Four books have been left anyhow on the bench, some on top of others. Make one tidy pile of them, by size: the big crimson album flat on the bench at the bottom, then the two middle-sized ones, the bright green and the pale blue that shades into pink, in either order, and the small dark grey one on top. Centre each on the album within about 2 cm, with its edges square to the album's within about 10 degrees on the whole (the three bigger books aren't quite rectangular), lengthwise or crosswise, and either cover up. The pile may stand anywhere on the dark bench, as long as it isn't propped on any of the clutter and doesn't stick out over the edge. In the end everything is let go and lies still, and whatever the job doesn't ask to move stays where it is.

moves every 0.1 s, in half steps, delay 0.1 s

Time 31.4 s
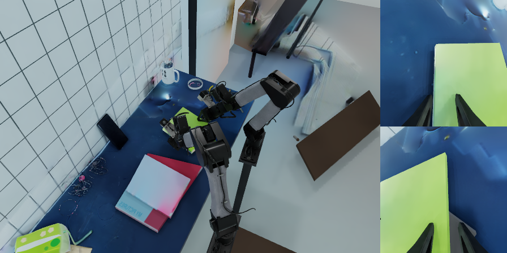C548 R511754495437573527567533567037 L482755466475570566567463565036

R506538456486494496500 L542554488490508489500
R512544448481494494500 L553558489487512485500
R512544441477490495500 L566554495491518484500
R511542433475488496500 L577548502494522481500
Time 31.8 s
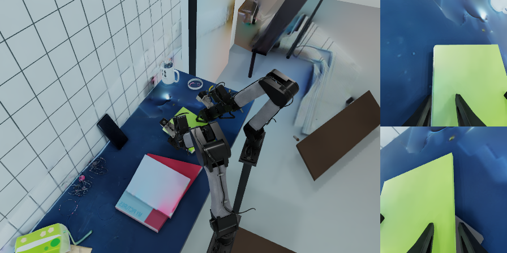C548 R509754494435571526564534569037 L482755468475569568567461564036

R505534433475484500500 L582530511498526482500
R497526429475482502500 L588514523504530482500
R499526429475482502500 L585514522504528482500
R500526430475482502500 L585516522503528482500
R500526430475482502500 L585514522503528482500
R500526430475482502500 L585514522503528482500
R500526430475482502500 L585516522503528482500
R499526429475482502500 L585516522503528482500
R500526430475482502500 L585514522503528482500
R500526430475482502500 L585516522503528482500
R491514429477480508500 L584480537514530485500
R483502430479476511500 L583446552524532490500
R473474437482476516500 L581410559529532492500
R463446445486474522500 L577374567536534494500
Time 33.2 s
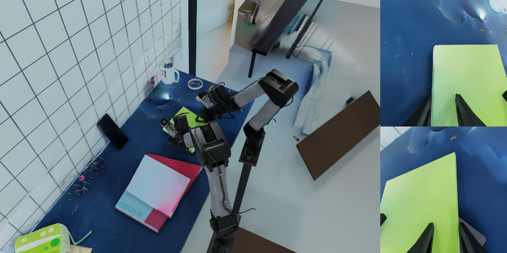C548 R509754494435571525564534569037 L482755468475569568567461564036

R463432445486474522500 L578360564534532495500
R460420448486474522500 L578348563534532495500
R458418442488476521500 L572354546532532494500
R459424434487476519500 L569368530529530492500
